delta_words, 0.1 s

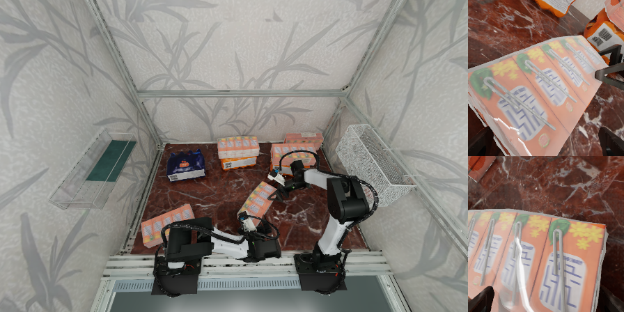R 191 837 437, -77 64 -2, 31 39 87, 93. L 92 826 287, 14 47 87, 85 -51 14, 93. Camera 901, -1 77 64, 100 1 0

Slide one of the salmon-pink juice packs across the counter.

R right 2 up 8 near 35 tipnear 8 ccw 1 tipleft 2 L right 6 up 15 away 5 tipaway 4 ccw 3 tipright 2
